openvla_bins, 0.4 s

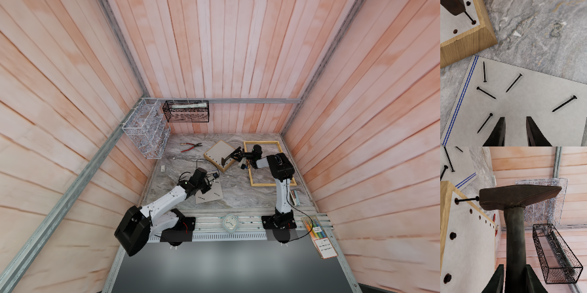R 87 69 921, -100 -2 0, 1 -68 -74, 21. L -68 244 825, 43 17 89, 49 78 -39, 21. Camera 878, 1 -63 -77

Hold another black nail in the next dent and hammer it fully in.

128 114 108 130 127 128 0 120 138 123 116 120 152 61
